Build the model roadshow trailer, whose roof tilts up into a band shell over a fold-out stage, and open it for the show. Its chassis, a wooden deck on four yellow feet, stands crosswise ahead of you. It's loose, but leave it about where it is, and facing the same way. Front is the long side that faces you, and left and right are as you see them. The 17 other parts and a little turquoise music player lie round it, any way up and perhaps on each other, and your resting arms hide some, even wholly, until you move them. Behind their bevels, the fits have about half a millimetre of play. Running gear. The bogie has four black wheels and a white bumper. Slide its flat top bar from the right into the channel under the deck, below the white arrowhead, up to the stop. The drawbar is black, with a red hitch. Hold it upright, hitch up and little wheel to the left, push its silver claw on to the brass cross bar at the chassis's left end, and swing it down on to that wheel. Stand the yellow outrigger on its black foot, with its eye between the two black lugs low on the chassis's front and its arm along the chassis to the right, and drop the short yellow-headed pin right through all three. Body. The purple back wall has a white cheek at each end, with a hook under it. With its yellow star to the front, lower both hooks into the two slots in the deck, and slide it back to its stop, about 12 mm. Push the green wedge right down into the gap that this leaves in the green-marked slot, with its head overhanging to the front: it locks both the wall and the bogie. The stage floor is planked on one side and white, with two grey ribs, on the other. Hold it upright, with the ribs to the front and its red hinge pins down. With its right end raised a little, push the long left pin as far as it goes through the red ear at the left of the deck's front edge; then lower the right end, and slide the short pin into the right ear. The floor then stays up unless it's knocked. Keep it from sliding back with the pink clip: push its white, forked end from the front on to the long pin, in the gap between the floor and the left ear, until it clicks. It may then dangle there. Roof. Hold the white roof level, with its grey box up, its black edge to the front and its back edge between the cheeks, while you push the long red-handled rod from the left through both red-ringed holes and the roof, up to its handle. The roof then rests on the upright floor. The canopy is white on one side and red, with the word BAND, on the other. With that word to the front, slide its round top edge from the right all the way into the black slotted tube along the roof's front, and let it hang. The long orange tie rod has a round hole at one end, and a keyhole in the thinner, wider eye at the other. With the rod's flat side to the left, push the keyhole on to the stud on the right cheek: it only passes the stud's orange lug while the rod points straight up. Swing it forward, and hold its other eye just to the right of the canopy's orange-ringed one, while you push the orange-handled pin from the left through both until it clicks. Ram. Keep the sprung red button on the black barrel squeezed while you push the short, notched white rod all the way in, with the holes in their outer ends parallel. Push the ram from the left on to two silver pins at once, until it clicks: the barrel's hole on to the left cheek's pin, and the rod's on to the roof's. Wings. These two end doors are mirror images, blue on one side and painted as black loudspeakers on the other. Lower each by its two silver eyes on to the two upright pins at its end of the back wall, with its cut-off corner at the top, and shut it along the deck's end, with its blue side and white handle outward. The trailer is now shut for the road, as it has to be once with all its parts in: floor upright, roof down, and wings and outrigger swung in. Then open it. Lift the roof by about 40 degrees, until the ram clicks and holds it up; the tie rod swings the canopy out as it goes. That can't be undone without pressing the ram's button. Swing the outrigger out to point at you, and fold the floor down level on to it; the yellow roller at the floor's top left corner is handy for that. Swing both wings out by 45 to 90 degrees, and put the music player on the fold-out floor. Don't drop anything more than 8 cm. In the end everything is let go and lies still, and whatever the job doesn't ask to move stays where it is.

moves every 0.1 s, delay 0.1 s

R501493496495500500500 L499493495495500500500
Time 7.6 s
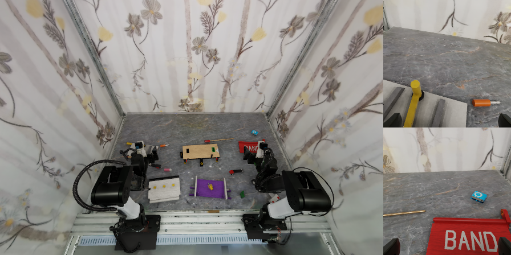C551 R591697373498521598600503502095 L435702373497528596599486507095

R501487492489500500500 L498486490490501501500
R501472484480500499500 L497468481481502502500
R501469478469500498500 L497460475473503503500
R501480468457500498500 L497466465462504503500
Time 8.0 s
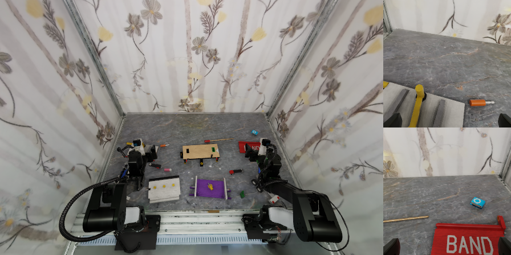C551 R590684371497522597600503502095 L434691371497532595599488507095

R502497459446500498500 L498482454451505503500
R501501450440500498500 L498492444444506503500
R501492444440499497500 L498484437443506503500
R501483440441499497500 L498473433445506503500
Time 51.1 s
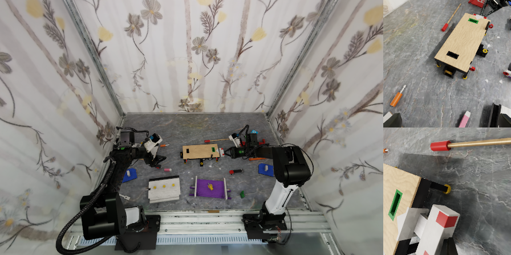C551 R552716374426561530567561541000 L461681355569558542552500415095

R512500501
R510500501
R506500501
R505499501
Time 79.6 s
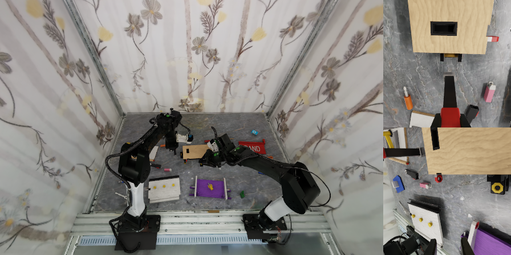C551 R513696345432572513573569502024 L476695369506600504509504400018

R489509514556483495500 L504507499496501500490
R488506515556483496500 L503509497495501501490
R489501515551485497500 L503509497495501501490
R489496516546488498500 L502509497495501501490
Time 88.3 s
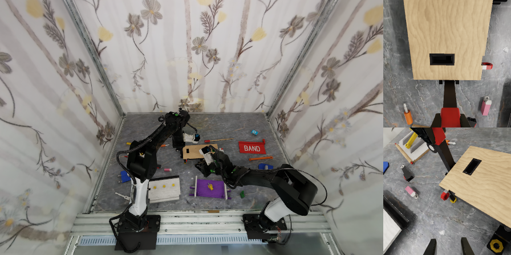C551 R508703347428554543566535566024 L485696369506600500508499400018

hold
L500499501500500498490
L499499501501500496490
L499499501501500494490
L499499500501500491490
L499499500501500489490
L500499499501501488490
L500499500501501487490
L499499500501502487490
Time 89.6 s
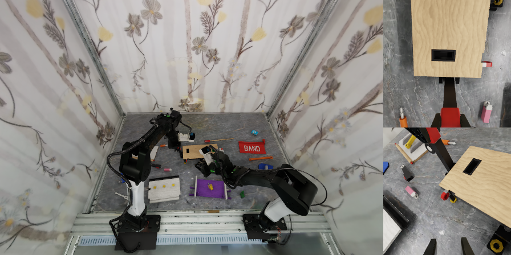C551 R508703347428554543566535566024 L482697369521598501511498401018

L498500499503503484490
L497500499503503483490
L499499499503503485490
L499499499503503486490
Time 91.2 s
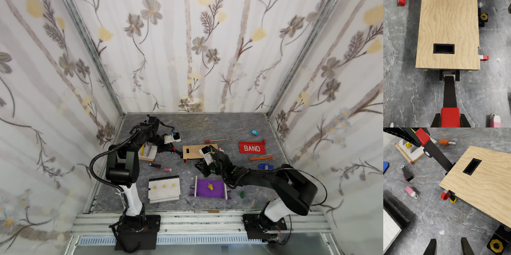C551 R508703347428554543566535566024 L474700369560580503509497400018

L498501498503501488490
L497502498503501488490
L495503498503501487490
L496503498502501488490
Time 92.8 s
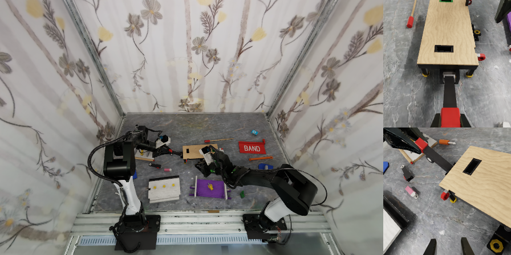C551 R508703347428554543566535566024 L469705368584554505508497400018

L492515497502500497500
L492517497
L491518497
L492518497
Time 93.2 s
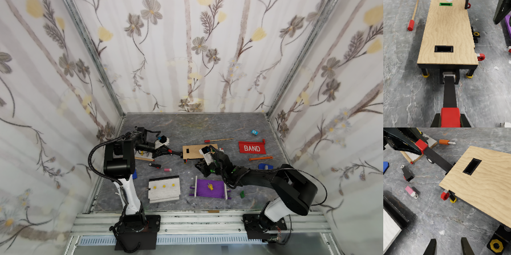C551 R508703347428554543566535566024 L469705368587550505508498400018

L491520497
L491522497
L491523497500500503500
L490525497500500504500
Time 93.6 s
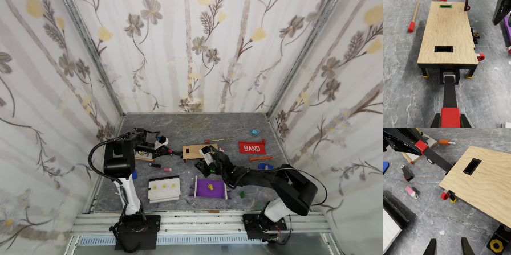C551 R508703347428554543566535566024 L468706368588548506508498400018

L490527497500500505500
L490526497501499506500
L490527497501499506500
L490529497501500506500
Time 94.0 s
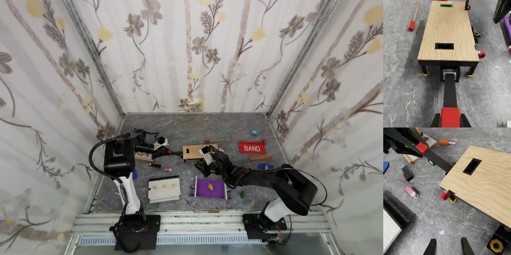C551 R508703347428554543566535566024 L468708368588546506508498400018

L491527498501500506500
L492528498501500506500
L493528498501500506500
L493527498502500506500
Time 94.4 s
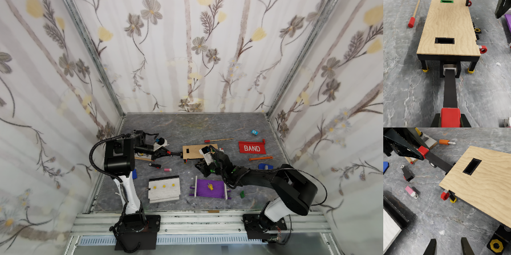C551 R508703347428554543566535566024 L467710368588546506509497400018

L494527498502500506500
L494527498502501507500
L494525498502501506500
L495522498502501506500
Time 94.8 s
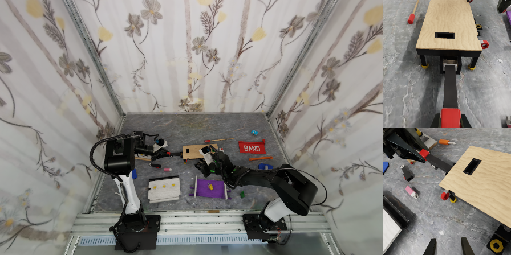C551 R508703347428554543566535566024 L466712368588547506509497400018

L495520498502501506500
L496518498502501506500
L496518498501500506500
L496517498501500505500
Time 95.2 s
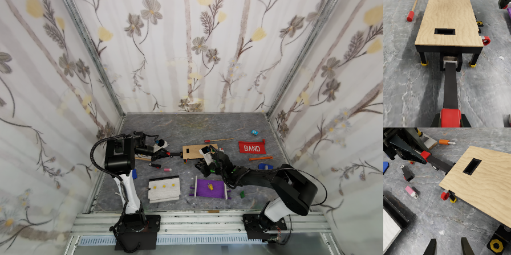C551 R508703347428554543566535566024 L466713368588547506508497400019

L496517497501500505500
L496516497501500505500
L496516497501500505500
L496516497501500505500
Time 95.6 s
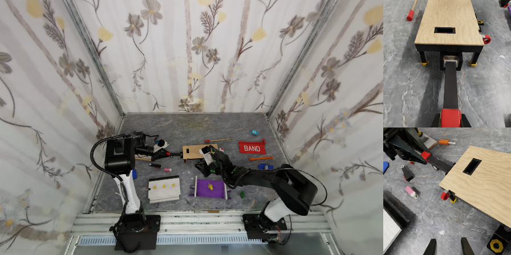C551 R508703347428554543566535566024 L466713368588548506508498400019

L496515497501500505500
L496515497500500505500
L496515497500500505500
L496515497500500505500
L497513498500500504509
L497512498500500503500
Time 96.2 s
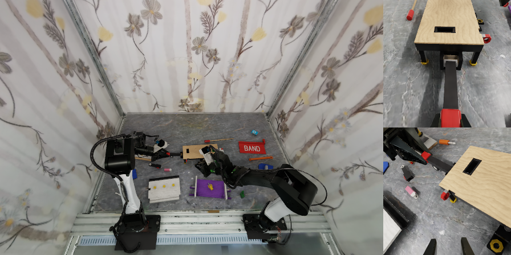C551 R508703347428554543566535566024 L466714368588548507508498400019

L498509498
L499507499500500501500
L499506499
L500506500500500500500
L499509500
L499511500
L499513500
L499512500
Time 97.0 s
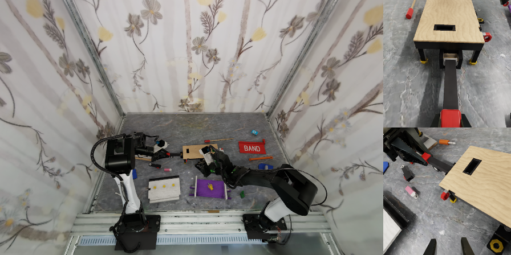C551 R508703347428554543566535566024 L466715368588548506508497400019

L499510500
L499508500
L499507500
L499506500
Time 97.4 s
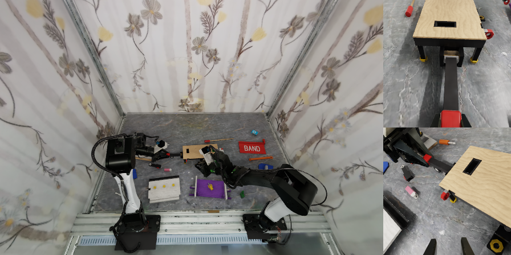C551 R508703347428554543566535566024 L466716368588548506508497400019

L499506499
L499506499
L499506499
L499506499
L499506499
L499506499
L499505499
L499505499
L500504499501500500523
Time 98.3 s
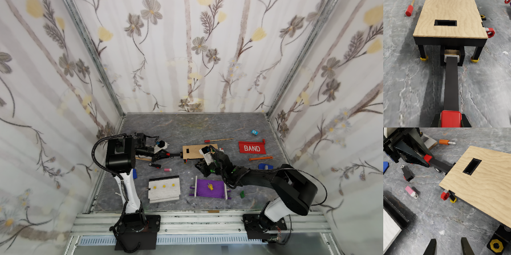C551 R508703347428554543566535566024 L466716368588548506508497400019

L499504498501500500523
L497502496499500500513
L495500494496500500500
L489495493496499500500
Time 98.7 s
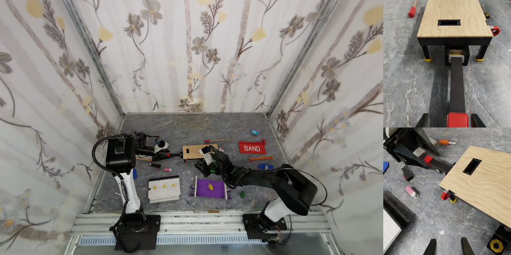C551 R508703347428554543566535566024 L466717370588548508508502400041

L483490493496499499500
L482489493496499500500
L483490493496500500500
L487493491496500500500
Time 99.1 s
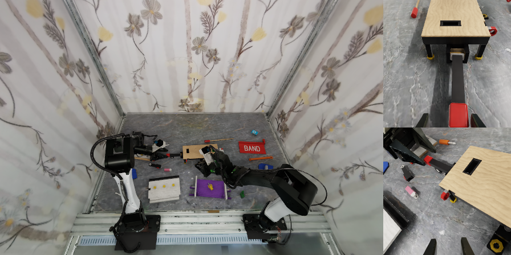C551 R508703347428554543566535566024 L462714371588548508509501400041

L488495489495500500500
L488496489495500500500
L488496491496500500500
L491498492496500500500
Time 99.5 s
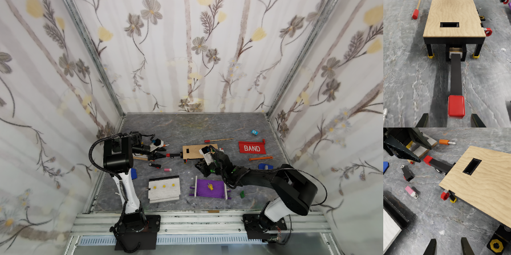C551 R508703347428554543566535566024 L460712370588547508508501400041

L494500491495500500500
L495501491495500500500
L495501492496500500500
L495501493496499500500
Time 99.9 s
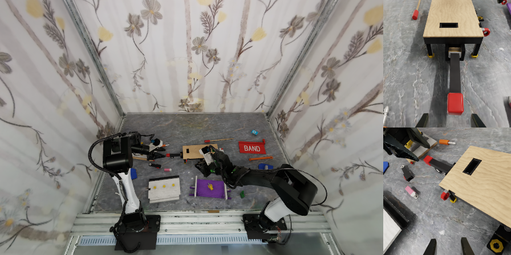C551 R508703347428554543566535566024 L460712370588547507508501400041

L495501493496499500500
L495501493496499500500
L495501493496499500500
L495501493496499500500
L495501493496499500500
L495501493496499500500
L496500494496499500500
L498501494497500500500
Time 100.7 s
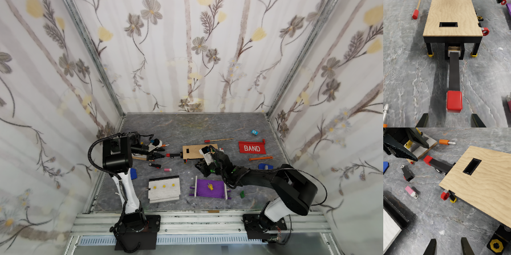C551 R508703347428554543566535566024 L459712369588547507508500400041

L499501495
L500501497
L500501497
L499501498
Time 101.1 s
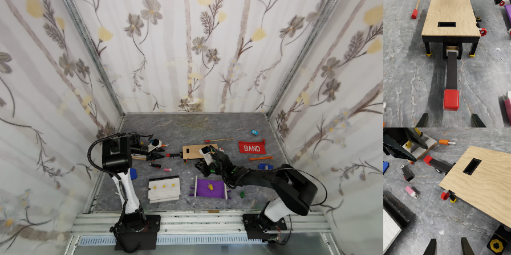C551 R508703347428554543566535566024 L459712368588547507508499400041

L500501498
L499501498
L499502498
L499501498
L499501498
L500502498
L500502498
L499502498
R518493504502498498500 L495499501498488500500
R537487507505496496500 L491497503497475500500
R556479509508493494500 L486491506497463499500
R564474508510490494500 L482479520501457500500
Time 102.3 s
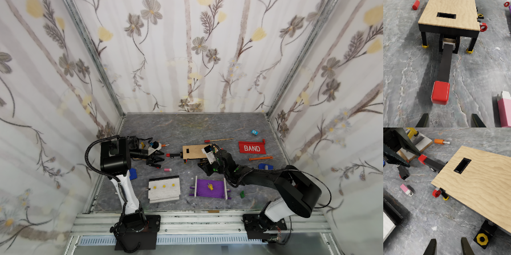C551 R517701351430555546568530567024 L458715363586548517525489404041

R564476502510486492500 L479475532504454501500
R563482496508483491500 L477477536503452501500
R561485492507482490500 L475477536503450501496
R558481493508480491500 L472475535503448500500
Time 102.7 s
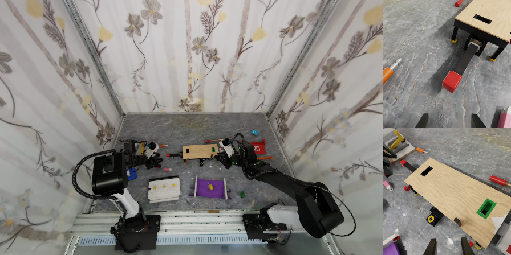C551 R541693356433556549567518572024 L453713364570552549563485424040

R556474494509479492500 L472472534504447500500
R555472494510479493500 L471470532505446500500
R549475491508479494500 L468470529505446500500
R543481488506480495500 L466471526505445500500
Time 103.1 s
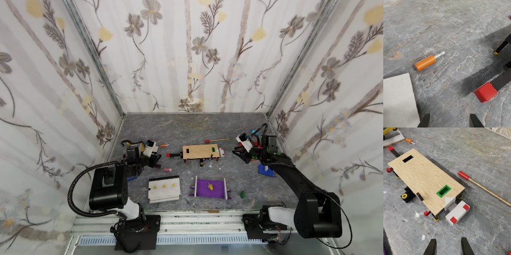C551 R564684361434557549561502580024 L449711369541557571591486460038

R522490484503483498500 L463473522505444499500
R504494482501487501500 L462476519504443499500
R492497482499490503500 L460477516504442499495
R491495488499493504500 L459474516504442500495
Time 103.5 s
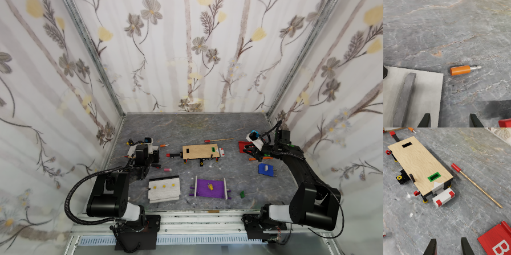C551 R572683360432559543552498585024 L444709373504562579599487505036

R493494492500495504500 L458474516505442500500
R494493494500496504500 L457481512503442501500
R495493495500497504500 L456492510502449501500
R495493495499497504500 L457498509502457502500
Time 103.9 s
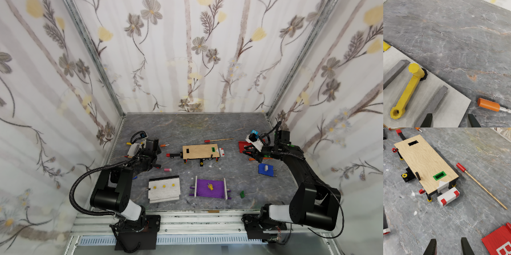C551 R571683359431559542550497586024 L435705380466563570585488551034

R495493496499497504500 L465500506504470502500
R495493496499498504500 L474498505505481503500
R495493497500498504500 L481492504507488503500
R495493497500498504500 L488487506508492503500
